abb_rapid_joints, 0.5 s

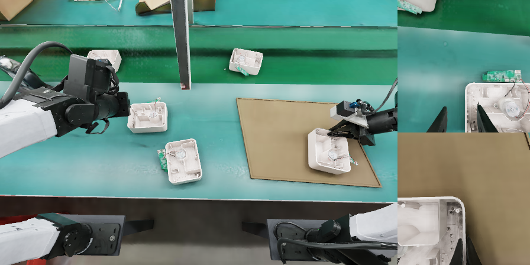R joints -35 114 77 -66 -30 -113, 303 -418 47, 14 53 -84, 97 -25 -1, 4. L joints -17 84 50 -20 -13 -18, 365 242 103, 62 6 -78, 10 -100 0, 32. Camera 56 -7 552, 43 2 -90, 2 -100 -1
T_ROB_R: MoveAbsJ [-35.0,114.4,77.3,-66.3,-30.4,-113.4], vmax, fine, tool0;
T_ROB_R: g_MoveTo 3.6;
T_ROB_L: MoveAbsJ [-17.0,84.1,50.1,-20.3,-13.4,-17.9], vmax, fine, tool0;
T_ROB_L: g_MoveTo 31.8;

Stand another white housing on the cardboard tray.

T_ROB_R: MoveAbsJ [-34.9,111.9,77.1,-66.8,-30.1,-113.2], vmax, fine, tool0;
T_ROB_R: g_MoveTo 21.0;
T_ROB_L: MoveAbsJ [-15.6,88.4,47.1,-12.4,-12.2,-16.2], vmax, fine, tool0;
T_ROB_L: g_MoveTo 37.5;
